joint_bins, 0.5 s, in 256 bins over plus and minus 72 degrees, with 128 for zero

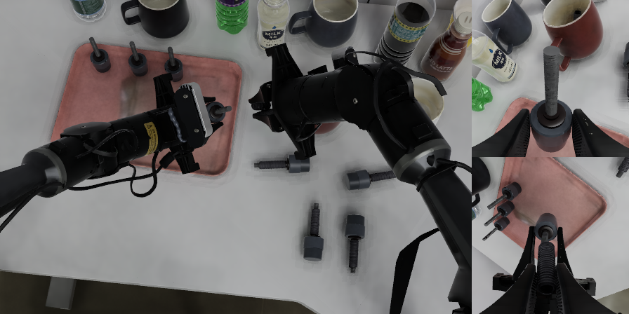R joints 28 101 -87 24 53 78, 356 -21 229, 24 52 -82, -80 -38 -47, 13. L joints -26 99 -50 61 -17 -17, 379 55 135, 56 -58 -59, -83 -38 -41, 32. Camera 21 -26 950, 34 4 -94, 12 -99 0

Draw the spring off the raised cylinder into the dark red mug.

120 154 110 94 135 125 0 127 153 119 32 105 164 45
